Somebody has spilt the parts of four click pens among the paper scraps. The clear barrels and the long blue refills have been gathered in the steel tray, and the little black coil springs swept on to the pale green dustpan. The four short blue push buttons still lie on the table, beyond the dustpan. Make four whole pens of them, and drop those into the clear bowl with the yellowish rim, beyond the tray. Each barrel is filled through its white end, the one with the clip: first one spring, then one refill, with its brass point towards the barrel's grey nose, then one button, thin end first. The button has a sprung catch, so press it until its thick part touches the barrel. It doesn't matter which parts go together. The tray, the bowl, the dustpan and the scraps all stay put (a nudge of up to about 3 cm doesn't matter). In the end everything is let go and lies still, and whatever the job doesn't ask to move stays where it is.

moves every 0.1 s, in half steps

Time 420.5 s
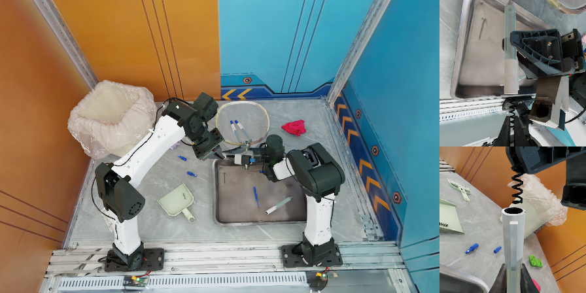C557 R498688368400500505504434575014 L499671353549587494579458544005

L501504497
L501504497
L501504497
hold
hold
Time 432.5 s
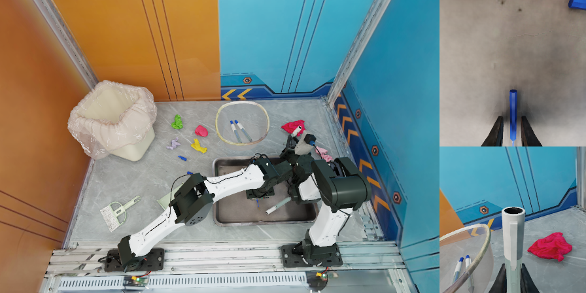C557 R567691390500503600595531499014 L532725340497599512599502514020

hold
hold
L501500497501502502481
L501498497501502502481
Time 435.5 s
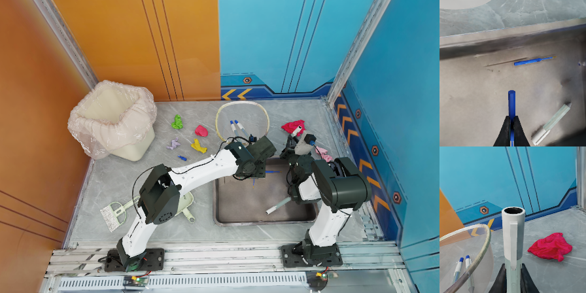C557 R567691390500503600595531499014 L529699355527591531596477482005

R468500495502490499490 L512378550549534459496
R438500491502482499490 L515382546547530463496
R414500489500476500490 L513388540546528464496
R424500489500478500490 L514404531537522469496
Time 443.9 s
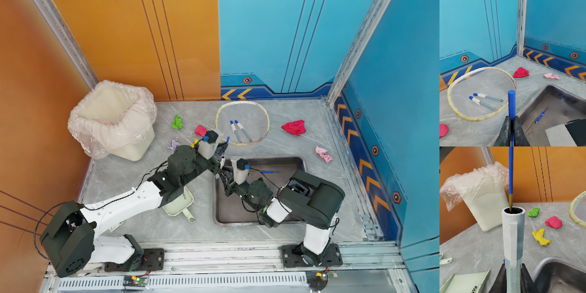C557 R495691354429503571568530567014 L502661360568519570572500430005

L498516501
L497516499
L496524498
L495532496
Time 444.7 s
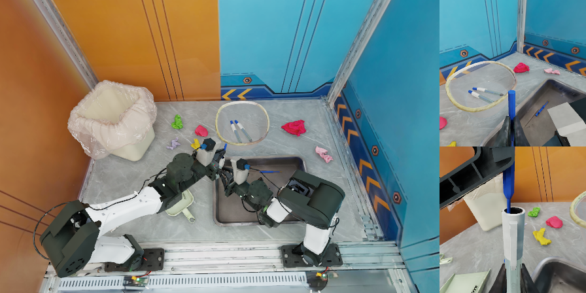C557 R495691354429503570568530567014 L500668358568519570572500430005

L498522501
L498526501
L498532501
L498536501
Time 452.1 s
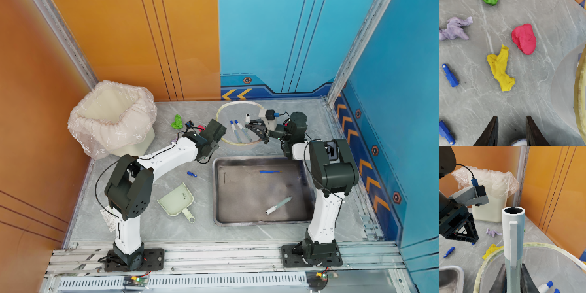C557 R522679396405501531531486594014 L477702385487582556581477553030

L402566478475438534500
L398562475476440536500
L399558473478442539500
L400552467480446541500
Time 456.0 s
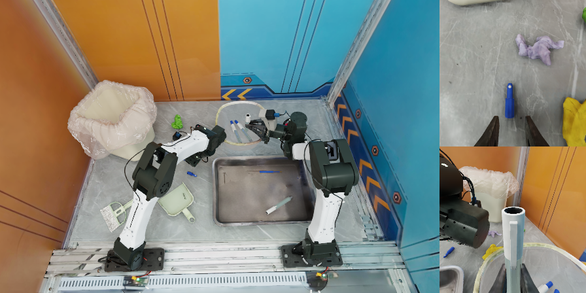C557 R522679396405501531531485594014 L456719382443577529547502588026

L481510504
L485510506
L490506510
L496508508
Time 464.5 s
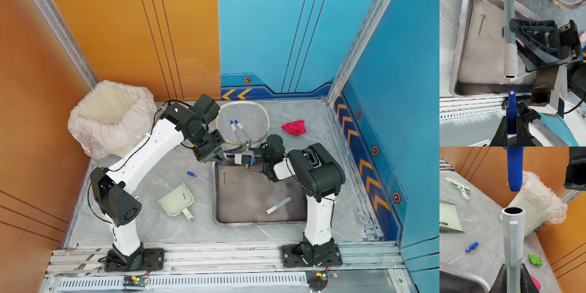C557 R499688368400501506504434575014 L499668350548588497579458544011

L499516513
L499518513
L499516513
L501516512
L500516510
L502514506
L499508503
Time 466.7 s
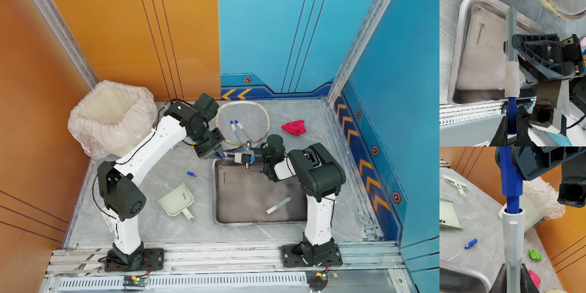C557 R499690369400502509506436576014 L500674356549587495579458545010

R494492492507494503490 L501538526
R495492493507494503490 L497522514
R495490493507494503490 L497522514
R495490493507494503490 L497506499
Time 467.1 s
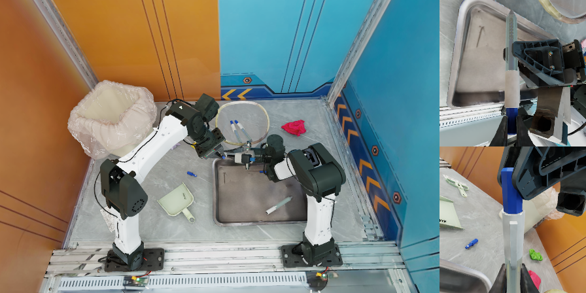C557 R499690369400502509505436576014 L500675356549587494579458545011

R495492493507496503490 L497490485
R495492496507496503490 L497490485
R495494496 L495494489
L494498495503498505491
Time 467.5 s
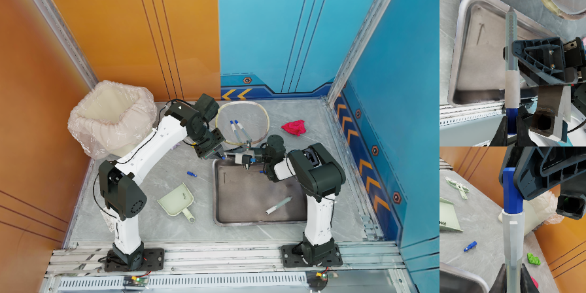C557 R499688368400500507505433574014 L500674355549587494579458544011

R498504501 L495500496
R499504503 L498500497
R499504503 L498500497
R499504503 L498500497
R499504503 L494500499
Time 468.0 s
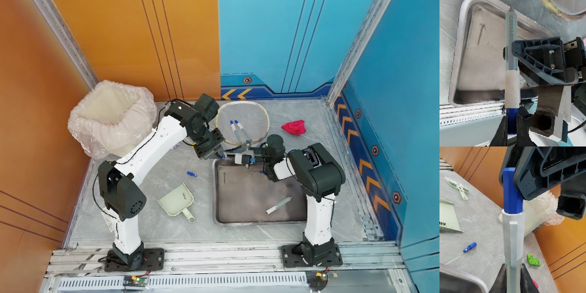C557 R499688368400500506505433574014 L499674355549587495579458544011

R499506503 L496502501
R502506503
R503506505
R503504505
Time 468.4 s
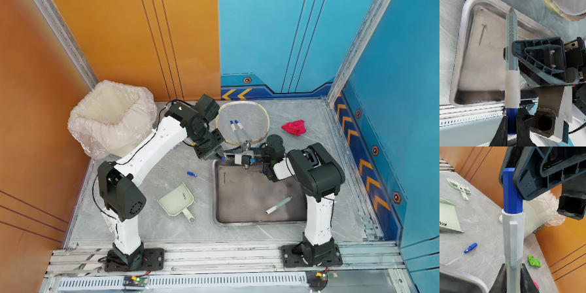C557 R498688368400500505504433574014 L499674354548588496580459544011

R503504505
R503504505
R503504505
R503504505
R502504503
R502504503
R502504503
R502504503
R502504503
R501502502
hold
L500500500502500499521
L500500500502500499521
L501498497499500498517
L503490493
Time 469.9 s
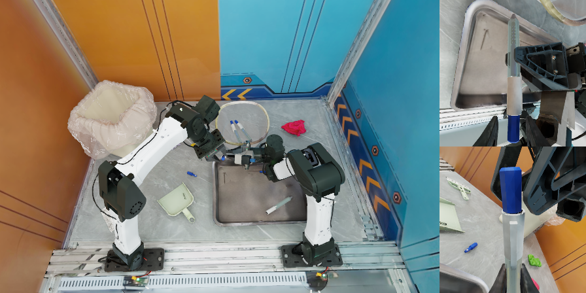C557 R498688368400500506504433574014 L499676355546589497580459544030

L503488493
L503488493
L503488493
L503490493
R497488527492506498490 L497484495
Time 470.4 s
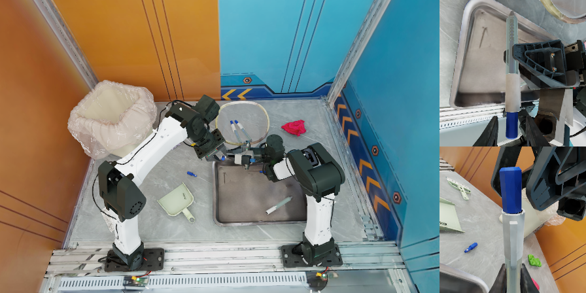C557 R498688368400500506504433574014 L499675355547588496580459544030

R490472553486514497490 L491480497
R486458578482520498490 L486476500
R487460570483520500490 L487482502
R490456570478522500490 L484484501
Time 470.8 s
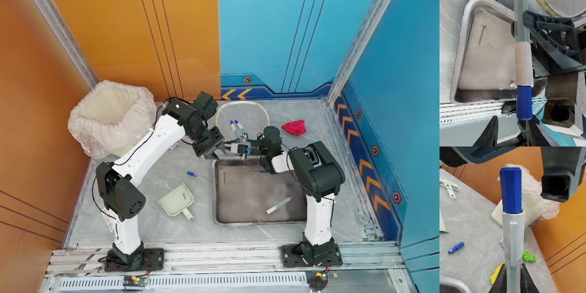C557 R496685377401502511508438578014 L498671355548587497579458545030

R492454573474524498490 L483484500
R491442586473528499490 L480482499
R494450565480524499490 L483488500
R498450564476526497490 L481504496501502509500
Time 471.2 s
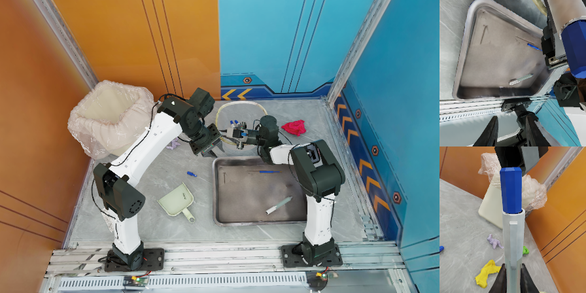C557 R495680387402505521515446583014 L496668355548587497579458545030

R499450569472528498490 L478520493503500515500
R500446570474528498490 L478524493506500515500
R503436575472532498490 L474538491508500522500
R507442578463536496490 L475548493510498525500
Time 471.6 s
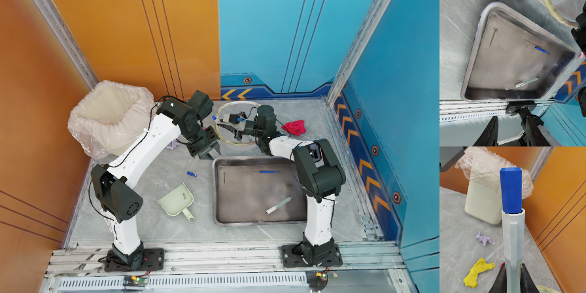C557 R494675397406511532525457587014 L493671353543590497581463546030

R510442578461540496490 L478560493512498528500
R515442575458542495490 L478564493515498529500
R523458565457542493490 L478564496516496527500
R527468557455542492490 L474560498519496528500
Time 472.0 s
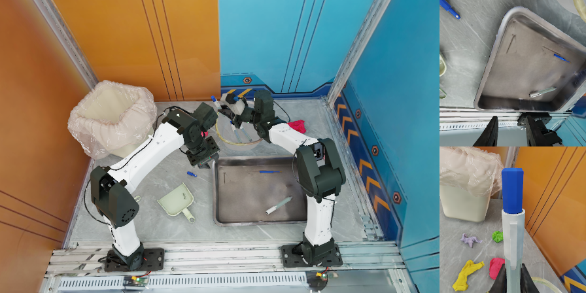C557 R496669409414521546540473588014 L490680350531595500585472544030

R531480549454542490490 L474556501521494527500
R532490543454542490490 L471556500521494527500
R537502536455542487490 L468556500521494527500
R539516532454540486490 L466556499521494527500
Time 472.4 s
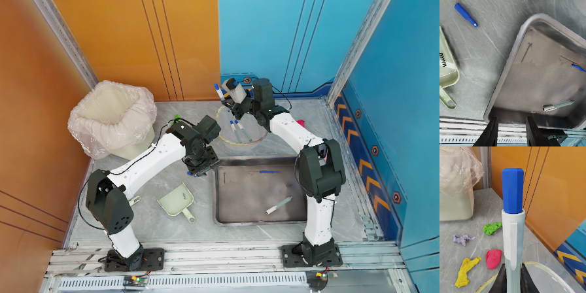C557 R500665415425536556555487582014 L486687347520598506587480544030

R541532525453540484490 L464556498521496527500
R542546519451540482490 L463554499524496527500
R548556510450540481490 L460552498524496527500
R549558505452540480490 L459550497524496527500
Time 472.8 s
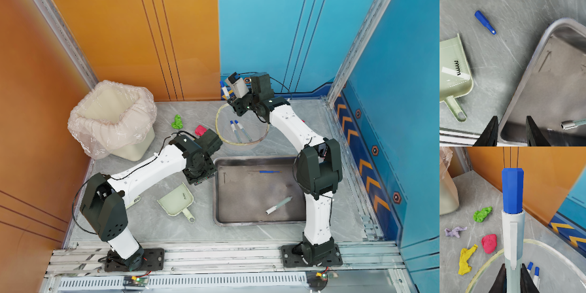C557 R506670417440554559569499572014 L481695344508599513589487543030

R552556498455538477490 L457548498525496526500
R553554493457538476490 L454548497525496526500
R557556485459538475490 L452546497525496526500
R558558479457536473490 L450544498527496525500
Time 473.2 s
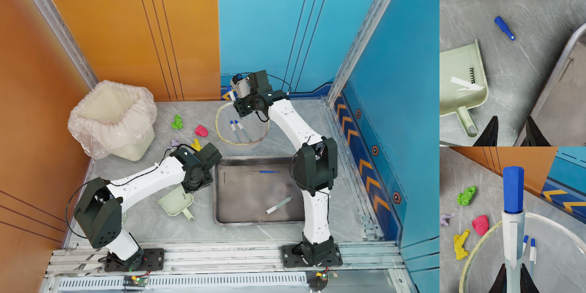C557 R513676416456571555581504559014 L475702341498598521590492543030

R558564475458536471490 L449542496528496527500
R560568474460534470490 L447540497528496527500
R551584482464530472490 L450534498527496525500
R540596492467526474490 L450530501528496522500
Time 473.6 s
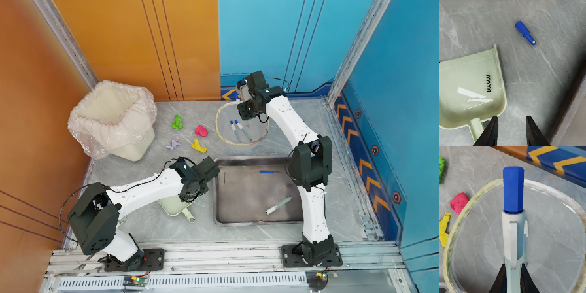C557 R521686413474585545589503546014 L469708338489595530590497543030

R530590501475522478490 L455524502524496520500
R515586511484514484490 L458524502524498520500
R504574519493508490490 L461524503522498519500
R493560529499504496490 L460526501521498520500
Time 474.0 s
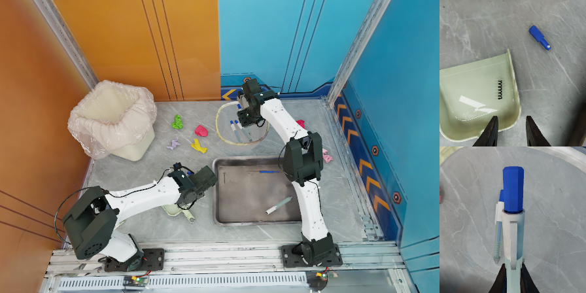C557 R523700414484592537592500540014 L465711336484592537590499543030

R489548530 L463520503519498516500
R489540530504502499490 L473518507515498514500
R489530527507502500490 L478516508514500513500
R490526524507502500490 L482518505511500512500
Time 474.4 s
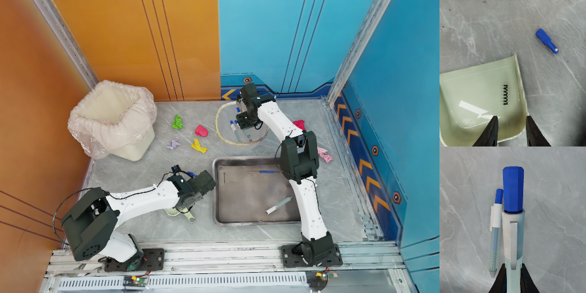C557 R523706416484592536592500539014 L463713336482590540590498543030

R490524521507502500490 L481520504509500513500
R491528516 L480520502506500513500
R492534510 L480520502506500513500
R495540506 L478520500505500514500
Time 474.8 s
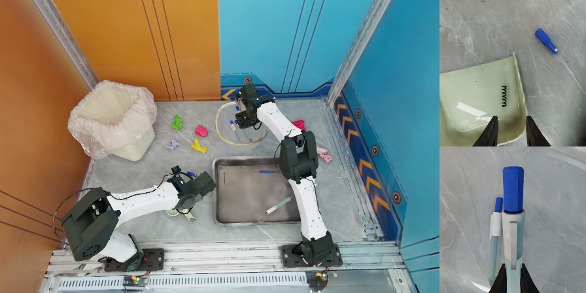C557 R522707418483590539592500539014 L463714336483589542590497543030

R496542505 L478522500505500514500
R498540504 L478522500506500515500
R498532504 L477520501504500517500
R498524504 L478518500504500517500
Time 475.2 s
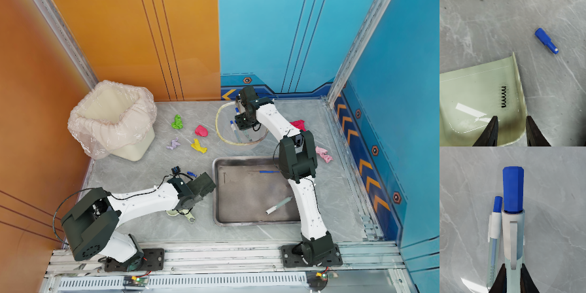C557 R521710418484591539592500539014 L463715336483589542590496543030

R498522504 L478518500503500515500
R499520503 L478518500503500515500
R499518503 L477518499503500515500
R499518503 L479516498502500513500
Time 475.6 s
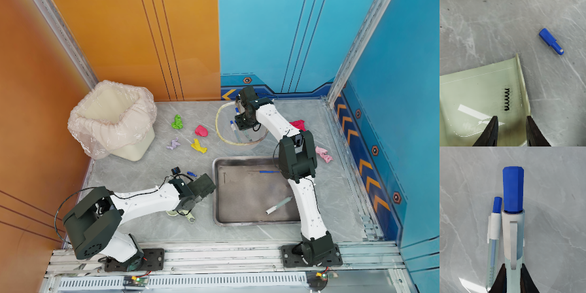C557 R521711419484591539592500539014 L461717336479588543590500543030

R498518501 L486508500502500511500
R497514499 L494502502
R499506498
hold
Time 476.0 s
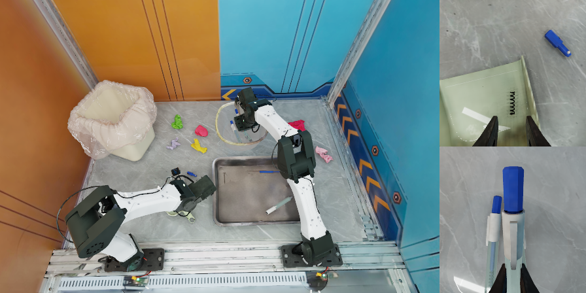C557 R521713419485591539592499538014 L460717336477587544590502543030

hold
hold
R502498499500500500524
R502498499500500500524
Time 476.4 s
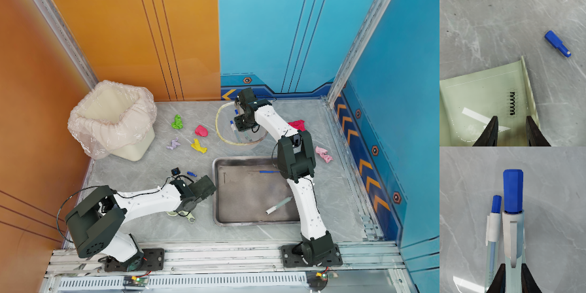C557 R521713419485591539592499538026 L460717336477587544590502543030

R500498500500500500520
hold
hold
hold
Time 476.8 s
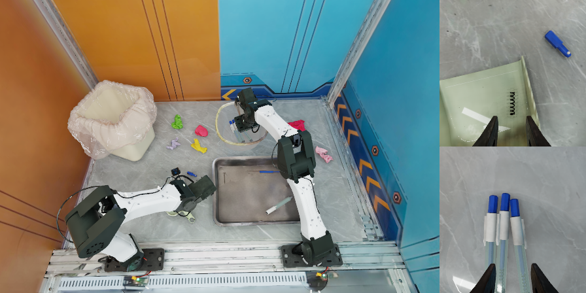C557 R521713419485591539592499538037 L460717336477587544590502543030

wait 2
R504468492
R509440484
R512414472
R515386468
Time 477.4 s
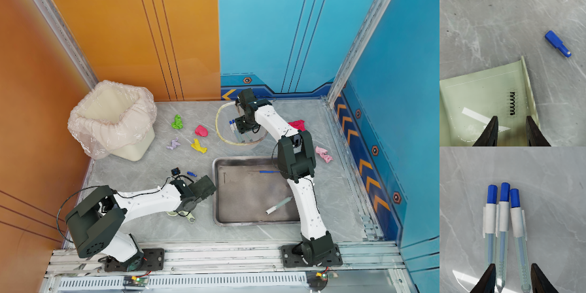C557 R522713416486593535592499538037 L460717336477587544590502543030

R517362461508498504500
R520356455509496503500
R525380437505486497500
R528414420499476488500
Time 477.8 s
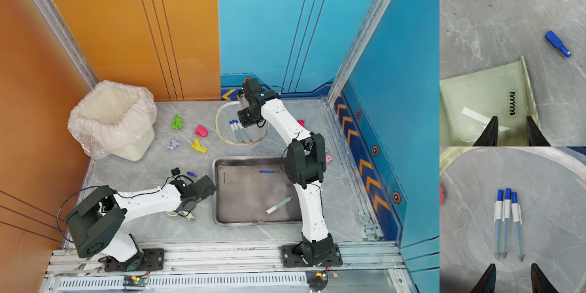C557 R524694410485591539592498540037 L460717336477587544590502543030

R523454431496478488500
R523476431494468485500
R523484431496460481500
R525484420497450478500
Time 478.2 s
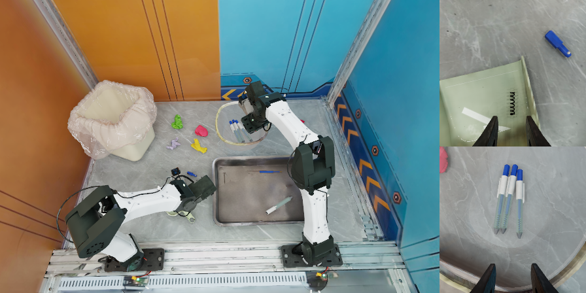C557 R528694400487594533585493552037 L460717336477587544590502543030

R523478416499446477500
R521476418500442478500
R521480418500440478500
R526490414498440480500
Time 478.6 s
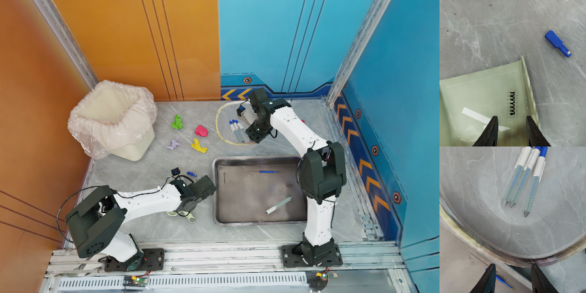C557 R532693389489595528568487572037 L460717336477587544590502543030

R528494413495440479500
R528496413496440481500
R526496414495438482500
R528500410495438482500
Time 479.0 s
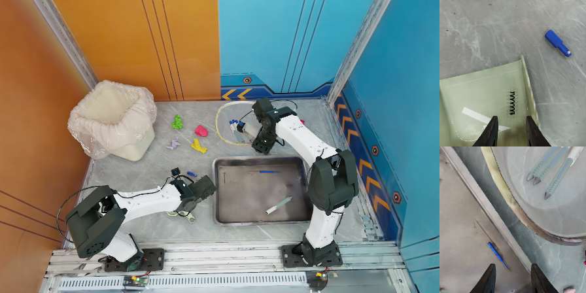C557 R536695377491597522545484588037 L460717336477587544590502543030

R528502410493438483500
R530508406491438484500
R530510406491438484500
R532514405490438485500
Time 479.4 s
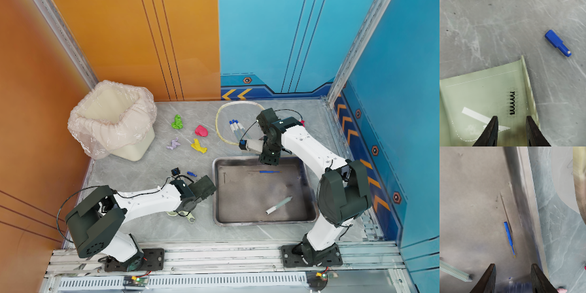C557 R541697364494598516518485597037 L460717336477587544590502543030

R534514404490438485500
R534516404488438486500
R535518403488436486500
R536522400486436487500
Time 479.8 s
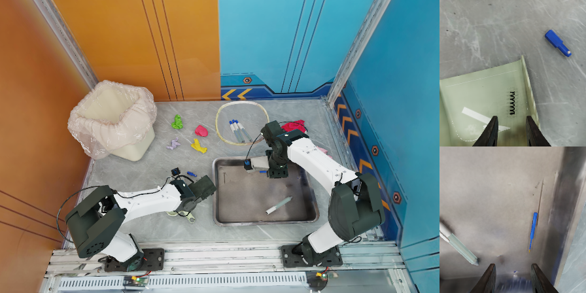C557 R546700352496599511490489599037 L460717336477587544590502543030

R537526399485436489500
R527516426489454491500
R526516431487456492500
R522516436488460494500
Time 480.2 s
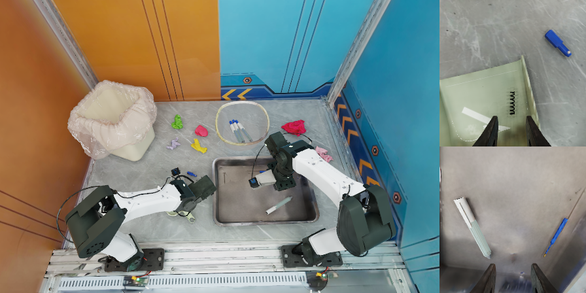C557 R549704342497600507468493595037 L460717336477587544590502543030

R527520430487460492500
R520512445488468494500
R517514457489474495500
R514518464491480497500
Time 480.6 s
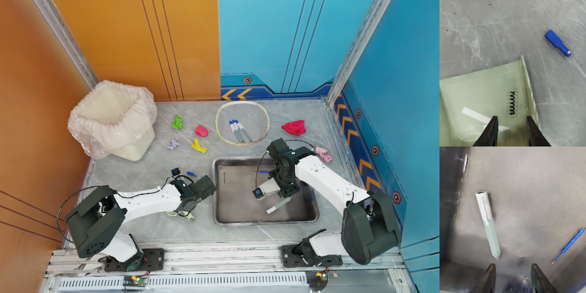C557 R551706337499600504456495590037 L460717336477587544590502543030

R514524461491482497500
R512520465492486498500
R510516472493488497500
R508514473493488497500
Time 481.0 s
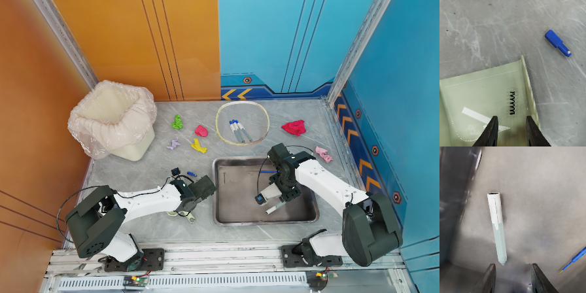C557 R552709335499600503452497587037 L460717336477587544590502543030

R508514473493488497500
R511516470493488497500
R511510473493490497500
R509506477493492497500
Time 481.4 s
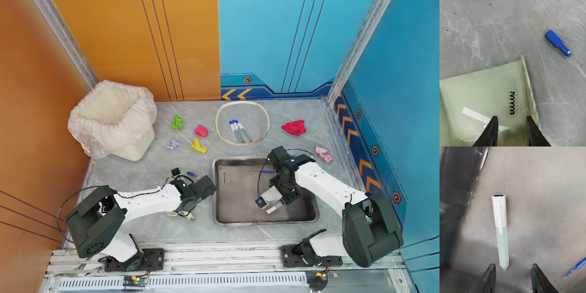C557 R553711333499600503449498586037 L460717336477587544590502543030

R506502481494494499500
R508502480493494497500
R507502478493494497500
R509502477492494498500
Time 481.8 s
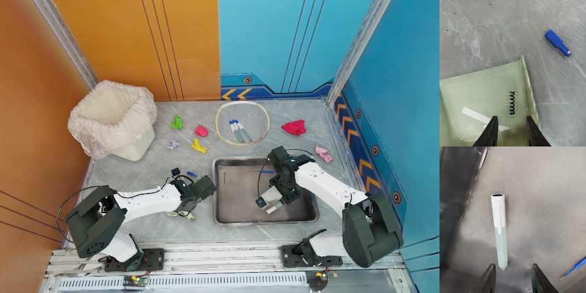C557 R553712333499600503448497585037 L460717336477587544590502543030

R507500478492496498500
R506500481493498497500
R504500488
R503500493
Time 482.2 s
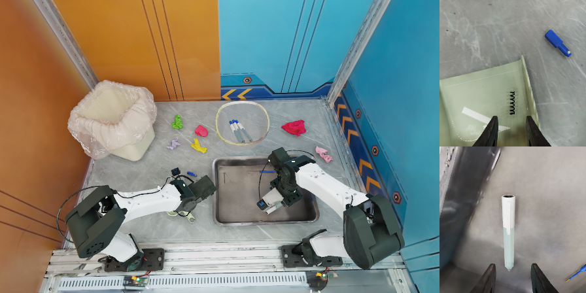C557 R554712331500600500447500585037 L460717336477587544590502543030

hold
hold
hold
hold
hold
